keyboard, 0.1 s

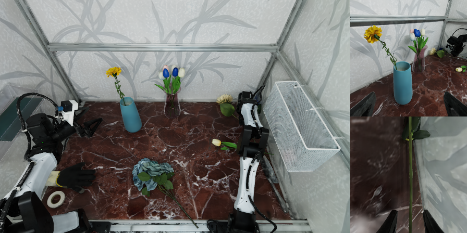R 455 854 644, 59 80 8, 80 -57 -18, 32. L -344 586 494, 65 10 76, 76 -2 -65, 95. Camera 885, 0 77 64, 100 0 0

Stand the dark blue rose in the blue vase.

-
